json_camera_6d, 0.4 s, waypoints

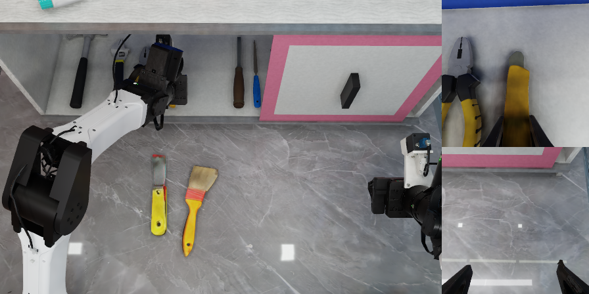R 342 77 796, 1 -18 98, 100 0 -1, 92. L -120 -149 964, 5 -28 96, 100 5 -4, 28. Camera 879, -1 -42 -91
{"right": {"position": [0.342, 0.077, 0.796], "rotation": [-0.004, -0.985, -0.175, 1.000, -0.003, -0.006], "gripper": 0.092}, "left": {"position": [-0.120, -0.149, 0.964], "rotation": [0.036, -0.958, -0.285, 0.998, 0.049, -0.037], "gripper": 0.028}}

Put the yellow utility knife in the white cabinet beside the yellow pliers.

{"right": {"position": [0.342, 0.077, 0.796], "rotation": [-0.003, -0.985, -0.175, 1.000, -0.002, -0.005], "gripper": 0.093}, "left": {"position": [-0.125, -0.150, 0.970], "rotation": [0.020, -0.956, -0.292, 0.999, 0.026, -0.019], "gripper": 0.008}}
